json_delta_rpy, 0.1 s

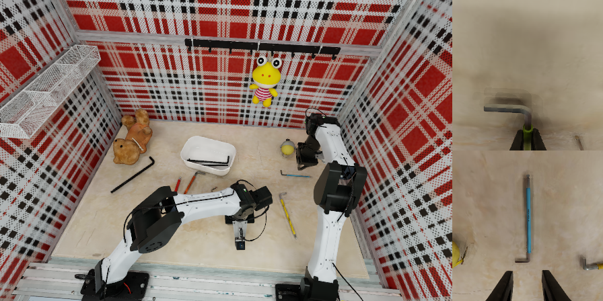R 466 -339 90, 1 2 -100, -100 2 -1, 31. L 238 -80 22, 17 -1 -99, -9 100 -2, 7. Camera -53 -29 802, 63 1 -78, 6 -100 3

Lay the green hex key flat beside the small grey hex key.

{"right": {"position": {"x": -0.5, "y": -0.1, "z": 0.3}}, "left": {"position": {"x": -0.4, "y": 0.3, "z": -0.5}, "rotation": {"roll": 0.0, "pitch": 0.2, "yaw": -0.1}, "grip": 0.00}}
